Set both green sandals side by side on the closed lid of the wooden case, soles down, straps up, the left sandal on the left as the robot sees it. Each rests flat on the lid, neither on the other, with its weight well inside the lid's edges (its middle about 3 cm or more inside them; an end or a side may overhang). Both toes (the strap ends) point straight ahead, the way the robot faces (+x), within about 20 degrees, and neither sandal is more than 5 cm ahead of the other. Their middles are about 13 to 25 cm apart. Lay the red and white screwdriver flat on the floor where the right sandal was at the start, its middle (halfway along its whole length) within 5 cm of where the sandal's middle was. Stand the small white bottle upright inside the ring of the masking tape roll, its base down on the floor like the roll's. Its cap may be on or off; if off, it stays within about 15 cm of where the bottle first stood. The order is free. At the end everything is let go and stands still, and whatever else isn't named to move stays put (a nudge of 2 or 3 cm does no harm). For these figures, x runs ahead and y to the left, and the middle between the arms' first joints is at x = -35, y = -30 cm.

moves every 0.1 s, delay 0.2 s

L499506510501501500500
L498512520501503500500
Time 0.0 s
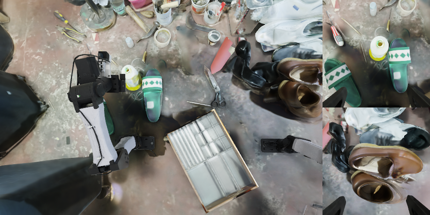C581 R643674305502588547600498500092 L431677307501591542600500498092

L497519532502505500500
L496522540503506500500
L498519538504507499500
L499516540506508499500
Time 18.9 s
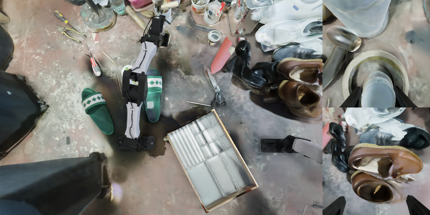C581 R643674305502588547600498500092 L477744387513585552597500477049

L494462458492519502500
L493477460490517502500
L491476456490519502500
L491471454490521502500
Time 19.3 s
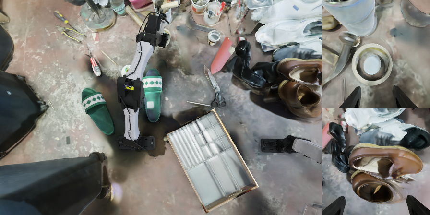C581 R643674305502588547600498500092 L477729378517586547593502464049

L491468448490524503500
L491466446490526504500
L491469445490527504500
L491473443489528505500
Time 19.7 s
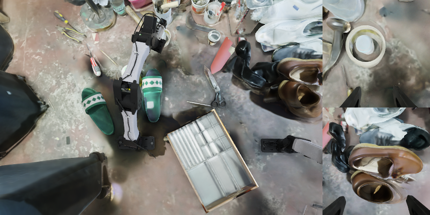C581 R643674305502588547600498500092 L474727368520591536585502448049

L491477442489528505500
L490479441489527506500
L490479441489527506500
L490478442490527507500
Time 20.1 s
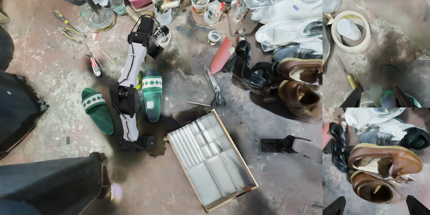C581 R643674305502588547600498500092 L472723357520595524570503429049

L490479442491527507500
L490480441491527508500
L487482442492527510500
L488484444493527511500
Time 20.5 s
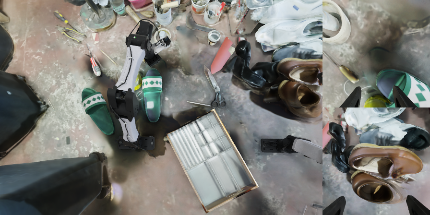C581 R643674305502588547600498500092 L469722345517598512551501414049

L489487444494527511500
L489489448495525511500
L489488456496520509500
L489491465496516507500
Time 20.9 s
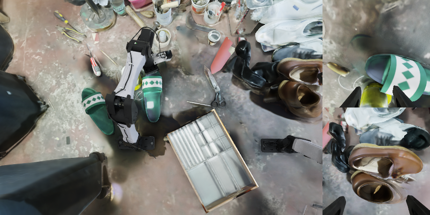C581 R643674305502588547600498500092 L467722333510599504529501404049

L490494471497512506500
L491497474497510505500
L494495478498509504500
L496492483500508503500
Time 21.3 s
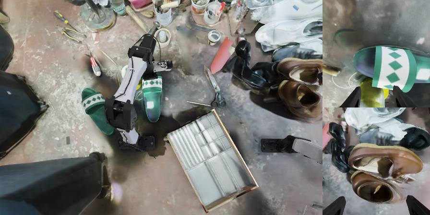C581 R643674305502588547600498500092 L465724326504600500516499401049

L496491485501507502500
L496491485501507502500
L496492485501506502500
L497490486501506502500
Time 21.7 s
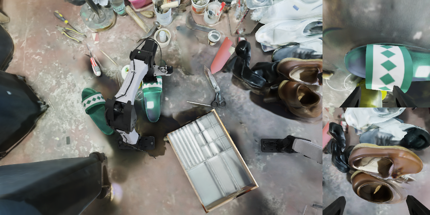C581 R643674305502588547600498500092 L465727323501600498511498401049

L497488488500504501500
L497486490500503501500
L497486491
L497486490
